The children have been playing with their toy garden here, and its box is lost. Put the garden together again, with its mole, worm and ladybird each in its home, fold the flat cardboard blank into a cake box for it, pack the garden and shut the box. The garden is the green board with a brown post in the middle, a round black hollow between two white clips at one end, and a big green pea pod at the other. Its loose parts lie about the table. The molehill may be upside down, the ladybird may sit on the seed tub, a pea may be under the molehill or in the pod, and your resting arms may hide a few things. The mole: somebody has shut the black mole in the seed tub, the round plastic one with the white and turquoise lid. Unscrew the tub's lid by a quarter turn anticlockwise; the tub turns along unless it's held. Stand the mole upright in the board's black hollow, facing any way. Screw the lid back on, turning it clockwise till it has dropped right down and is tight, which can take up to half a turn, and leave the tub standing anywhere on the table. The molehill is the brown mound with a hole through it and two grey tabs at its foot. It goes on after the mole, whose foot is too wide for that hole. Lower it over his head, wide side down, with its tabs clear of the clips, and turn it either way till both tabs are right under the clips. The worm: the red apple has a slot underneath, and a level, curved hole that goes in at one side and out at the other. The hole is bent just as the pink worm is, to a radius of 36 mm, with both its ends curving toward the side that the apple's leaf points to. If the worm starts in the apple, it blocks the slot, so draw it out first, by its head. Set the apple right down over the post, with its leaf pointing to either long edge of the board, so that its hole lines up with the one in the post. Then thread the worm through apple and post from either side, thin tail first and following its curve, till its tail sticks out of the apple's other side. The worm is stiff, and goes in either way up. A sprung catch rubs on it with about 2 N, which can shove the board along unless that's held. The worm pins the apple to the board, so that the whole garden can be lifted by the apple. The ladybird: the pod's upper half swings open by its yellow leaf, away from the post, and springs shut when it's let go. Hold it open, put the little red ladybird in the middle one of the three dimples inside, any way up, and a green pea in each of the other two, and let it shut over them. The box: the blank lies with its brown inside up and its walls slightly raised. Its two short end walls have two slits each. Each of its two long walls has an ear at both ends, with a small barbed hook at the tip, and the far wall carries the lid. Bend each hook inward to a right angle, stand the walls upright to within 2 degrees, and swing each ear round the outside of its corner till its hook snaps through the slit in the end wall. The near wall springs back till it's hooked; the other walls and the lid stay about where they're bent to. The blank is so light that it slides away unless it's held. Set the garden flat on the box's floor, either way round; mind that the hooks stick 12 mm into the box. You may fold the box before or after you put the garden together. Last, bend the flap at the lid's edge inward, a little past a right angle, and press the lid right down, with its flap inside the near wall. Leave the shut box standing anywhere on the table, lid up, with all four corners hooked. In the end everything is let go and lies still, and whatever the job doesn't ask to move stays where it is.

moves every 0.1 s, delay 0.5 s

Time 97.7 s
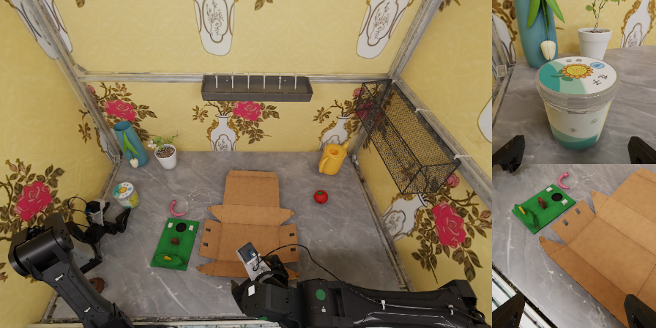C549 R504662300454566559579500561088 L380700370527514595596501472087

hold
hold
hold
L500501505
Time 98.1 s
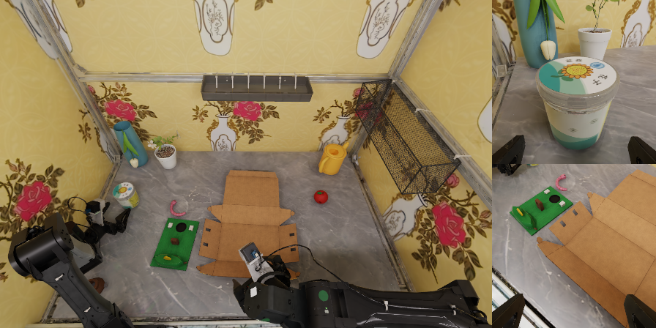C549 R505661300454565561580500560088 L380700370527514595596501472087

L500502511500498500500
L502503519
L504503526
L506502530
L504501530
L503501526
L503501522500499500500
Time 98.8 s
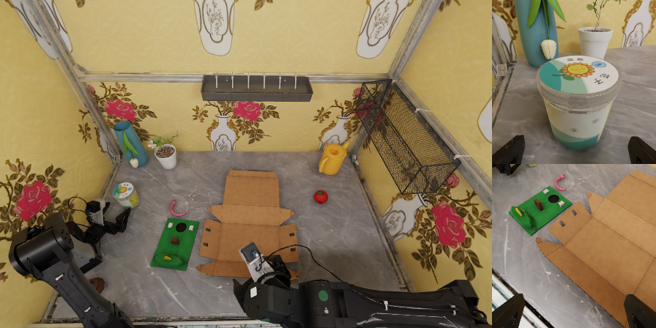C549 R505662300454565561580500560088 L380701371527514595596500473087

L501501515
L500501511
R490504510501499501500 L499501507
R480508521501498502500 L499501506
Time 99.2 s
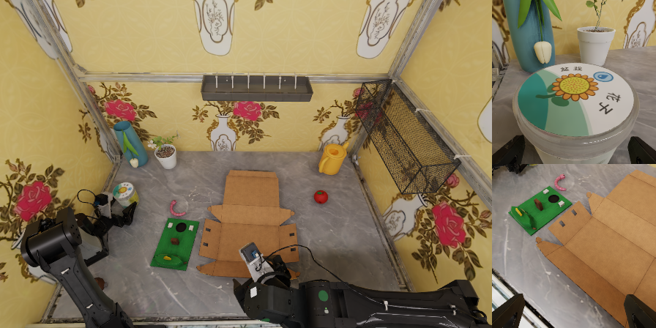C549 R505662300454565561580500560088 L383701380528514595596501472087

R480508519501498502500 L499500505
R483505511500497501500 L499499505
R488501504500497502500 L499499504
R491499502499497502500 L499499504
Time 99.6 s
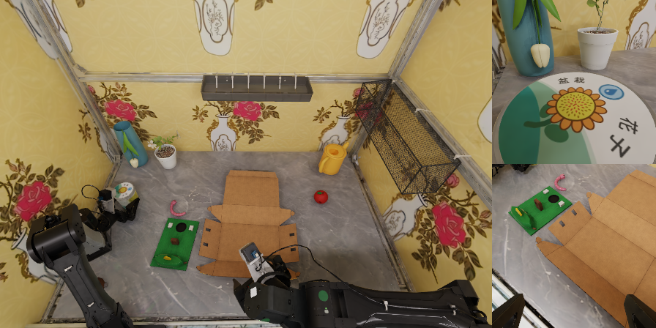C549 R505662300454565561580500560088 L384702383528514595596501472087

R493500500 L499499503
R494501500 L499500502501500500460
R494501500 L500500501501500500460
R494501500 L500499501501500500460
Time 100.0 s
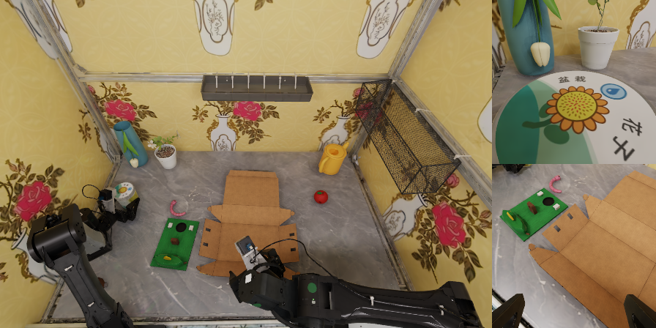C549 R502664306455564562581499559088 L384702383527514595596501472087

R495501501 L500499500500500501460
R496500500 L500499500500500501460
R497500500 L501499500
R498500500
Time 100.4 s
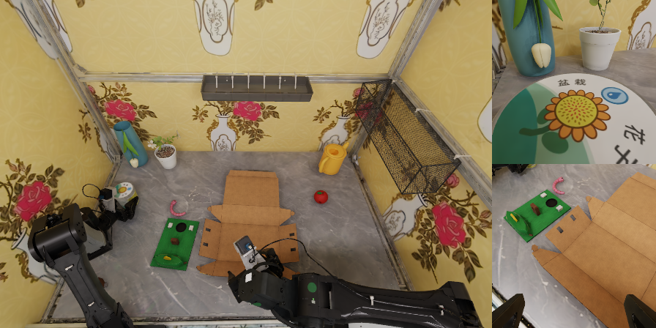C549 R501664306454564562580500560088 L384702384527514595596501472073

hold
hold
L501497499499500500490
L501495499498500499490
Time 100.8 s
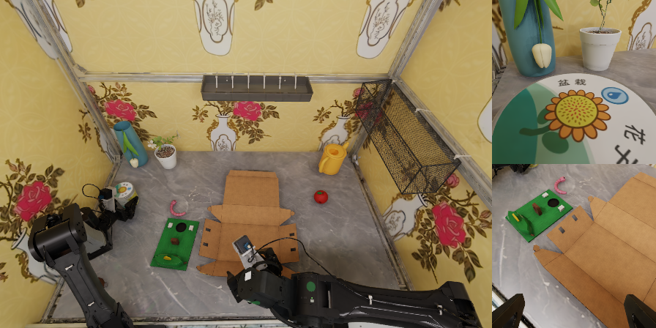C549 R500665306453564560579500561088 L384702384527514595596501473073

L510491497499503499490
L517488495499505500490
L521485494500506500490
L521484494501506501490
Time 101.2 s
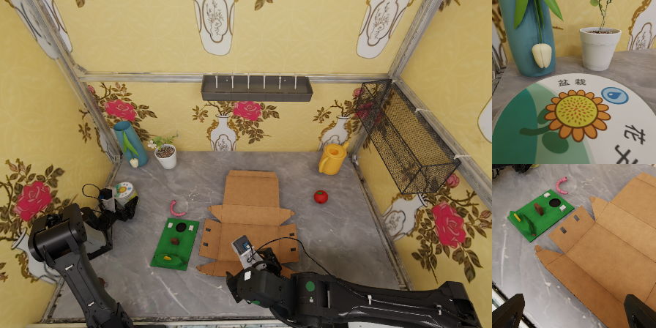C549 R500665306453564560579501561088 L384702384527514595596501473073

L517482495503506501490
L513481496504506502490
L511480496504506502490
L511479496505505502490
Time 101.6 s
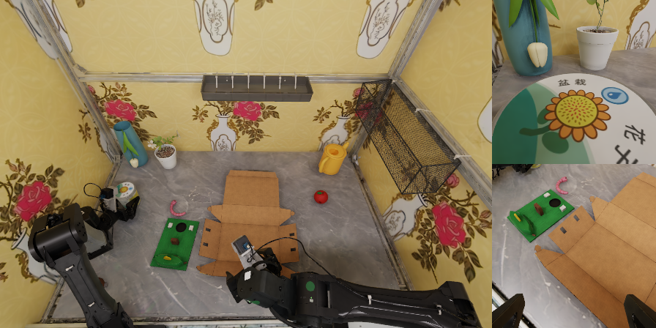C549 R500665306453564560579501561088 L387702384529516594596499471073

L512478496505505502490
L511479497505505502490
L510479497506505502490
L507480498506504502490
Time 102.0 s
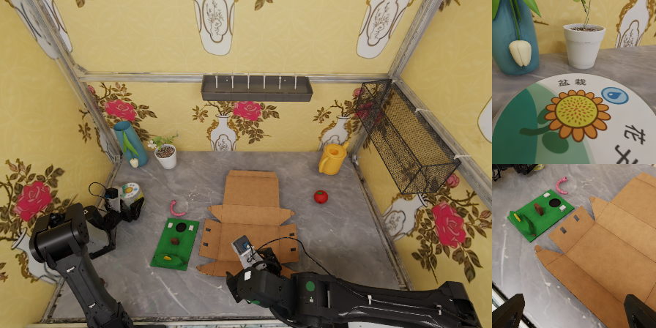C549 R500665306453564560579501561088 L391702383532518593595498468073

L505481498505504502490
L504481498506503502490
L503481499506503502490
L503481499506503503490
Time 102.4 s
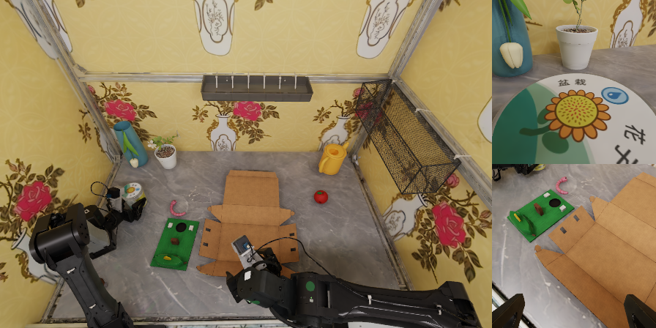C549 R500665306453564560579501561088 L393700382534518592594497466073

L503481499506503503490
L502482499505503502490
L502487499504502502490
L500494499
hold
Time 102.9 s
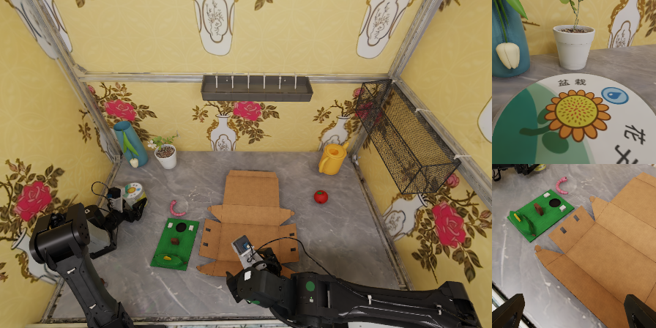C549 R500665306453564560579501561088 L394700382535518592594497465073

hold
hold
hold
hold
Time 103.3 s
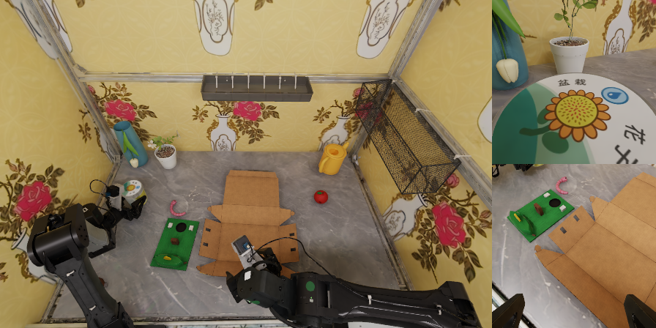C549 R500665306453564560579501561088 L395695382537514592593501462073

L514499496500504500490
L529497491499509500490
L526496492500508500490
L533492491500510500490
L535493490500511500490
L542493486499512500490
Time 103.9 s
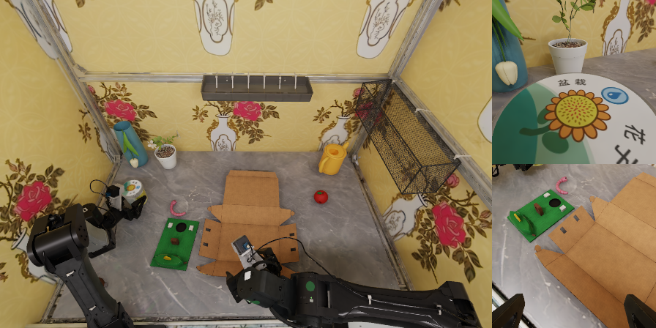C549 R500665306453564560579501561088 L396696382538514591592501462073

L532495490499510499490
L532496488498510499490
L533498486497510499490
L540498482497512499490
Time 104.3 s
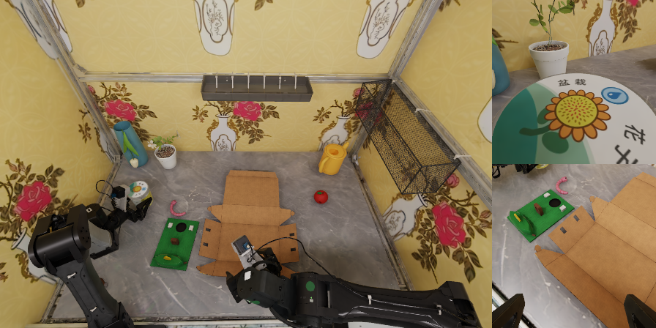C549 R500665306453564560579501561088 L405694379546514588588502453073

L532499487497510499490
L531499486497510499490
L532500484497510499490
L539499480496512499490
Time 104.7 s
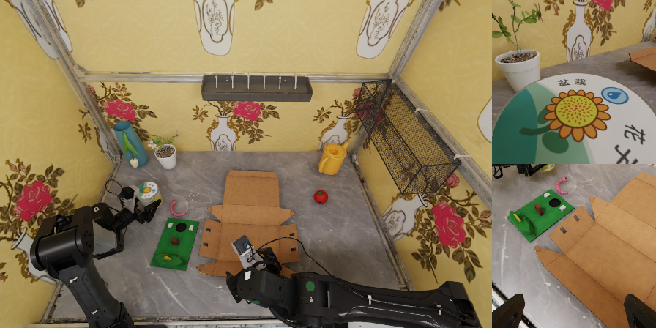C549 R500665306453564560579501561088 L415691375555513583583503444073

L531500485497510499490
L530500484497509499490
L531501481496509499490
L537500477496511499490
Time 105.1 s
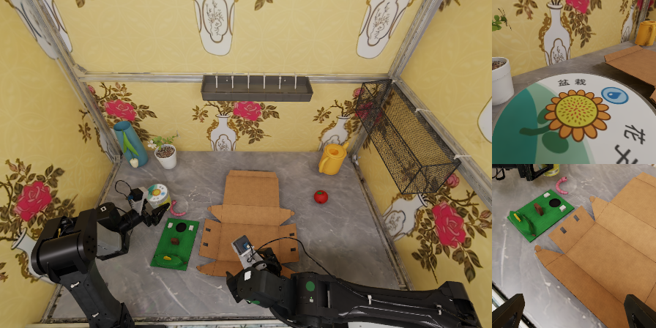C549 R500665306453564560579501561088 L426689371563513576577503436073

L529500483497509499490
L527500483497509500490
L529502481496510500490
L536500475496512500490
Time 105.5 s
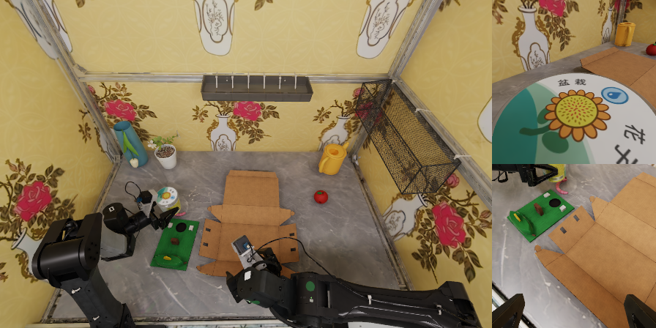C549 R500665306453564560579501561088 L437687366571514569569503428073

L528502481496510499490
L527503480495509499490
L528504478495510500490
L534502473495511500490
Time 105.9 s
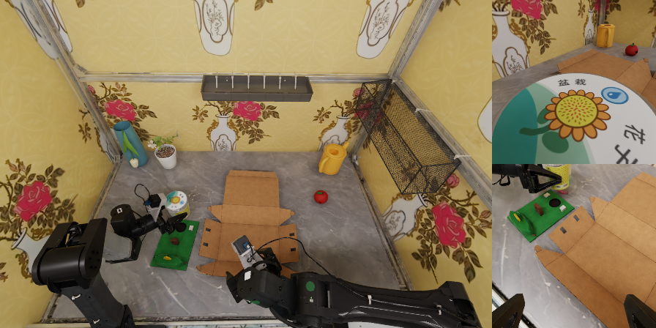C549 R500665306453564560579501561088 L447685360578513561561503421073

L526502480496509500490
L524503480496508500490
L525504478495509500490
L531503472495511500490
